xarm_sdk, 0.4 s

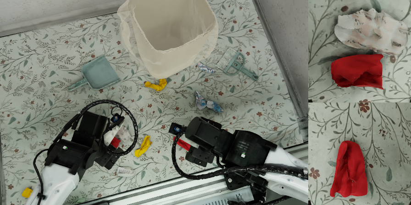R 163 -122 94, 17 19 -97, 81 -59 3, 88. L 219 167 63, 7 -8 -99, -77 -64 0, 90. Camera 180 12 741, 20 -6 -98, -24 -97 1
right.set_servo_cartesian([163.5, -122.5, 93.7, 178.5, -14.6, 54.4])
right.set_gripper_position(797)
left.set_servo_cartesian([219.1, 167.0, 63.2, -179.8, -6.1, -50.2])
left.set_gripper_position(816)

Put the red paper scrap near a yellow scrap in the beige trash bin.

right.set_servo_cartesian([149.3, -132.7, 83.1, 180.2, -10.9, 55.1])
right.set_gripper_position(803)
left.set_servo_cartesian([218.8, 167.0, 63.7, -179.8, -6.7, -49.9])
left.set_gripper_position(815)
